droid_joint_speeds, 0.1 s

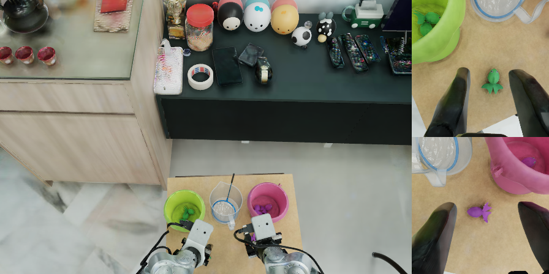R joints -32 -34 18 -23 83 60 -59, 288 -99 272, 63 13 -76, 19 -98 0, 52. L joints -39 33 -26 -18 -91 63 57, 275 52 266, 49 -27 -83, -47 -88 1, 34. Camera 59 32 1295, 46 -1 -89, -5 -100 -2

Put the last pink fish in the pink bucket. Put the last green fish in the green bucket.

[0.07, 0.00, 0.08, 0.04, -0.20, -0.10, 0.18, 0.27, 0.15, -0.09, 0.03, -0.04, 0.23, 0.03, -0.10, 0.52]
